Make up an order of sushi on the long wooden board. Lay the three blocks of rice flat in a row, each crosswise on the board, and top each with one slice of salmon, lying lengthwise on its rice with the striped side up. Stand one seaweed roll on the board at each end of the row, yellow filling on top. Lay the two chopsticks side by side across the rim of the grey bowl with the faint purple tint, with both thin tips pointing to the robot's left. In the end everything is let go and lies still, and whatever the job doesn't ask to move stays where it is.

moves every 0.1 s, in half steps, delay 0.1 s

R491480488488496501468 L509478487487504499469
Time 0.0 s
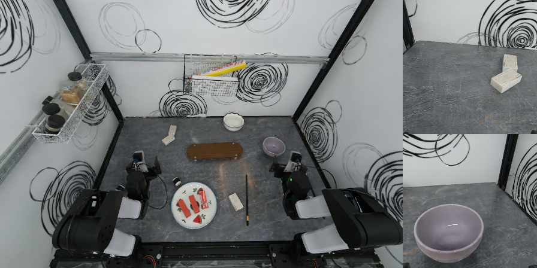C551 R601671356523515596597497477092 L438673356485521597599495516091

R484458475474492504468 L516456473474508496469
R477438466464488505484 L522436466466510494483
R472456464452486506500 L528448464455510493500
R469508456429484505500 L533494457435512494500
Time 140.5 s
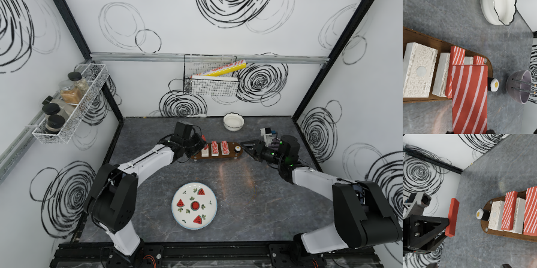C551 R549659364421525556542588520050 L506665371555567550567429522024

R577528485502528452500 L490544509485508564490
R579526485500526451500 L487546505485510564490
R579524485498524451500 L484548502485512564490
R579520485498520449500 L483548498483514564490
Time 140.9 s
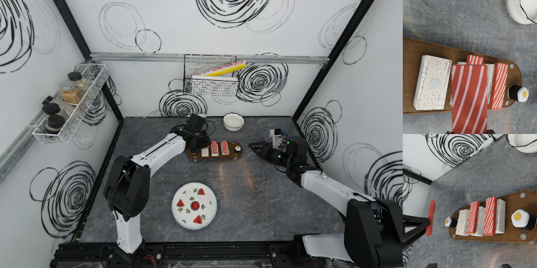C551 R561660363437539567563576515050 L508668375536581545584450522024

R577512487498518449500 L481548499483516564490
R575504487497516447500 L479546497483518564490
R575504487497514447500 L476546494483520564490
R577504485493512446500 L473552492483518558490
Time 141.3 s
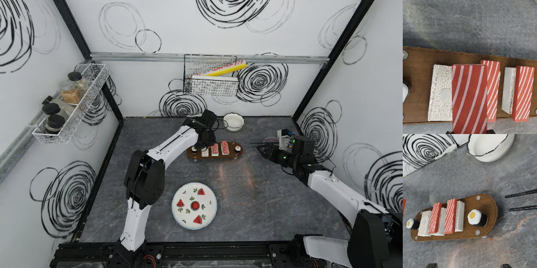C551 R572662362454553571580559508050 L510672378517590539595475517024

R579506485491512447500 L473558492484516551490
R578504483489510447500 L473564490486510536490
R576502481487508448500 L475564492490506525490
R555502482490504461500 L478546493492504516490
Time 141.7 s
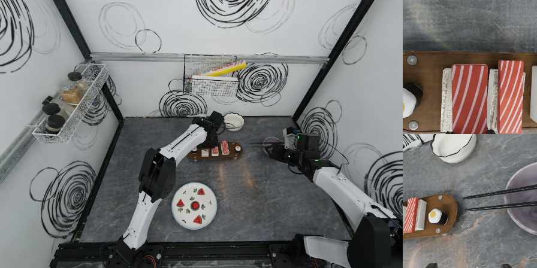C551 R583662362472565571592538502050 L509679378502594534599494512024

R549502482489504464500 L482542494495502514490
R547506482488502468500 L487540497495502512490
R546502485488502468500 L487544499494502510490
R536502489490502476500 L489538499496502509490
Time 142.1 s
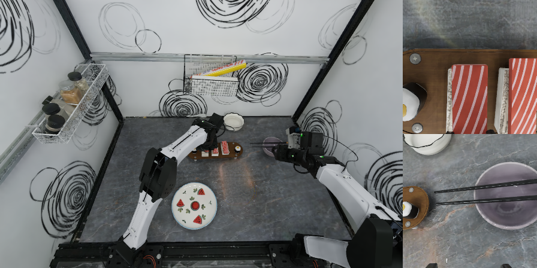C551 R591662361485571568598522499050 L508681378500594533599497511024

R530506488489502480500 L489536499496502507490
R526506489489502482500 L487534497496502507490
R526502489492502483500 L487530499496502507490
R527500491492502483500 L489530497496502507490
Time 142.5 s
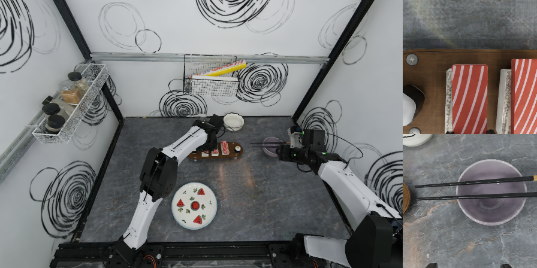C551 R595662360492576565599512499050 L508683378499594533599497511024

R527500491492502483500 L489528497496502507490
R525500492492502483500 L489530497496502507490
R520502491493502487500 L489530497496500507490
R514502490496502491500 L489528497496500507490
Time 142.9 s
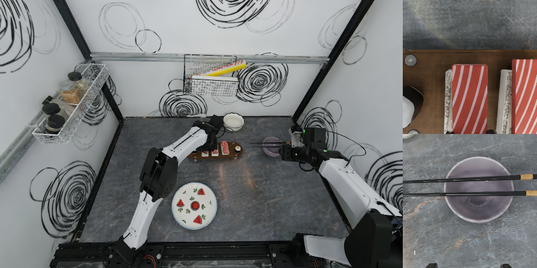C551 R598662360497578563600505499050 L508684378500594534599497510024

R511500493497502495500 L489528497496500507490
R507498494 L487528497494500508490
R505498495 L486528495494500508490
R505498495 L488526495496502507490
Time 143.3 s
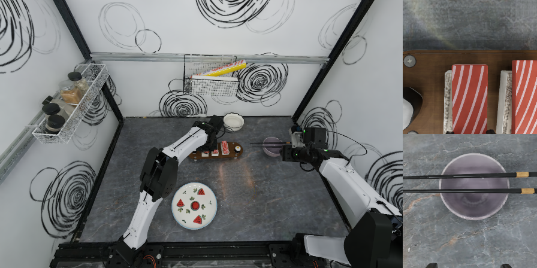C551 R599663359498579561600503499050 L508685378499594533599497510024

R505498497 L492516494496502507490
R503496497 L495506497
R503496497
R502496500 L499496502
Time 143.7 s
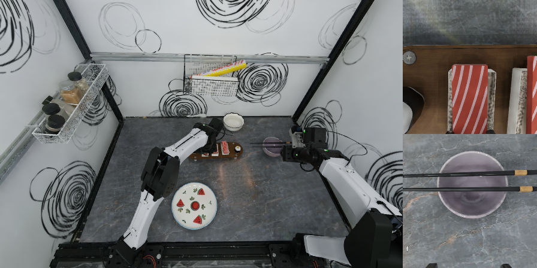C551 R599663359499579561600502499050 L507688377497595531600500510024

L500496500
L500496500
R500496500 L502496500
L500496502
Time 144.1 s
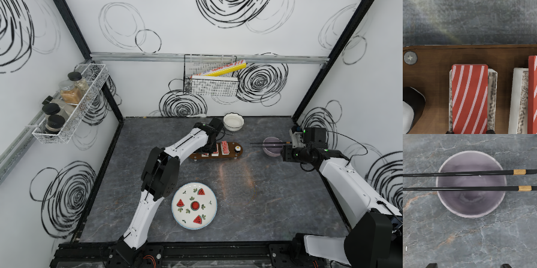C551 R599663359500580561600502498050 L507688377496595531600501509024

L502496501
L502496501
L502496501
hold
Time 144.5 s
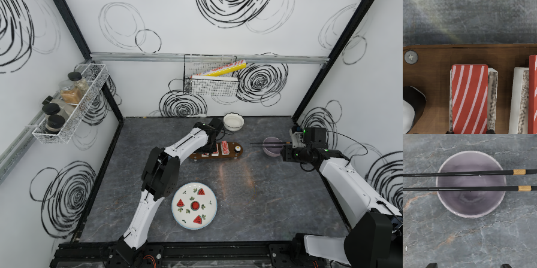C551 R600663359500580561600502498050 L507688377496595531600501509024

hold
hold
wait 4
L502498501501500498518
L502496501501500498518
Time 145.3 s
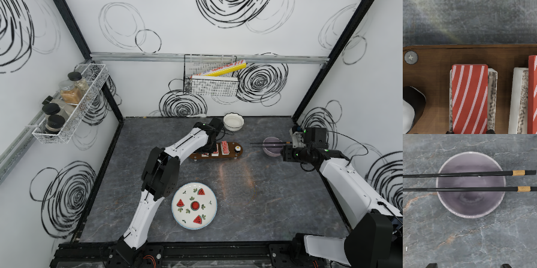C551 R600663359500579561600502498050 L507688377496595531600501509026

L502496501501500498513
hold
L502480500
L501462496
L502436491
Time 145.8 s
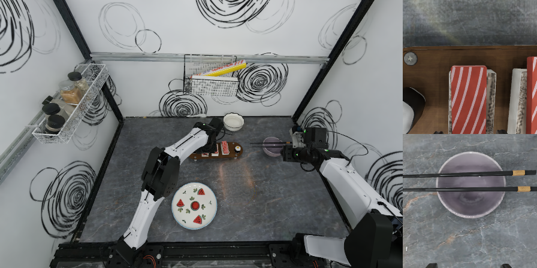C551 R600663359500579561600502498050 L507687377496595531600501509040

L499418488502500500500
L505410478504498499510
L510410467505498503510
L526424456505498503505
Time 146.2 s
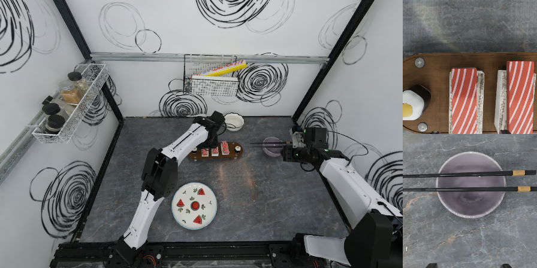C551 R600663359500579561600502498050 L509678378497594533600499509047

L536436456507498502500
L535454458507496502500
L516466471505494503500
L508474482504494501500
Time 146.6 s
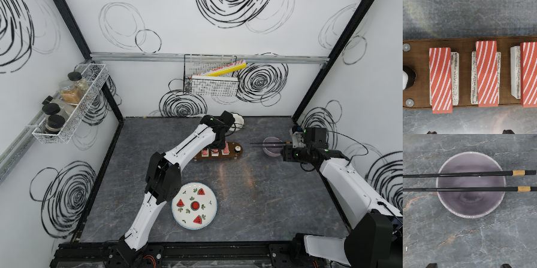C551 R600663359500579561600502498050 L516671372498593536600500507050

L507476486506494500500
L509480485506494500500
L507482488506494500500
L513482486504496501500
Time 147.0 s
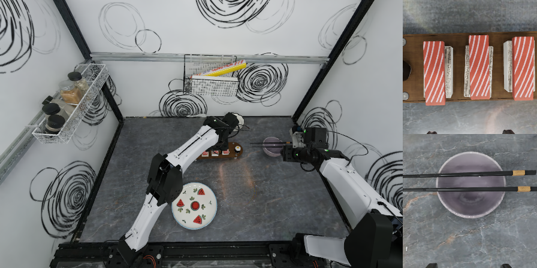C551 R600663359500579561600502498050 L518671371497593537600500508050

L511482487504496501500
L510484489504496501500
L507494488502494501500
L504498491
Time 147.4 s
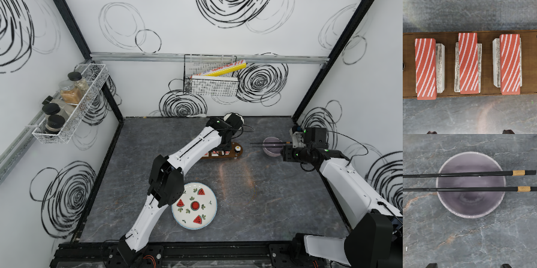C551 R600663359500579561600502498050 L522669369498592539600499508050

L500498494
L495498497
L493504496
L493506496
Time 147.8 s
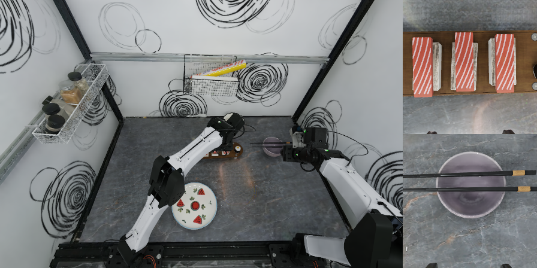C551 R600663359500579561600502498050 L523667369499592540600498508050

L493506496
L495506495
L497506497
L500504498
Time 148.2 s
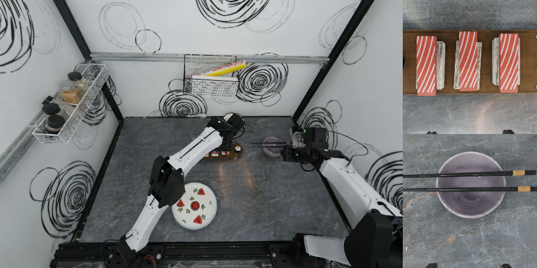C551 R600663359500579561600502498050 L522668368497592540600499510050

L500504500
hold
hold
hold
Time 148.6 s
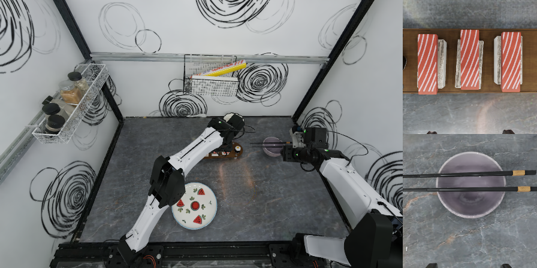C551 R600663359500579561600502498050 L522668368496592539599500510050

hold
hold
hold
hold
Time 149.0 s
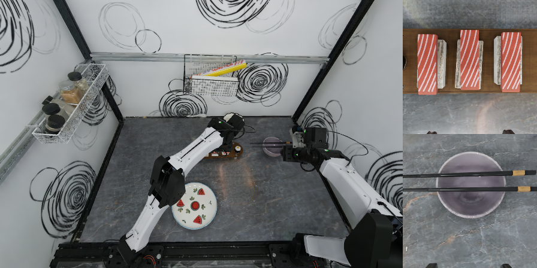C551 R600663359500579561600502498050 L522668368496592539599500510050

hold
hold
hold
hold
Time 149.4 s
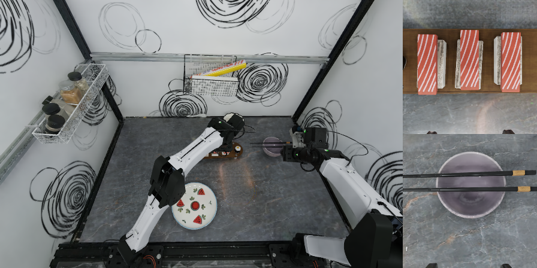C551 R600663359500579561600502498050 L522668368496592539599500510050

hold
hold
hold
hold
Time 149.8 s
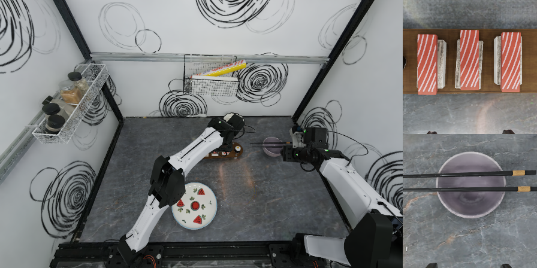C551 R600663359500579561600502498050 L522668368496592539599500510050

done
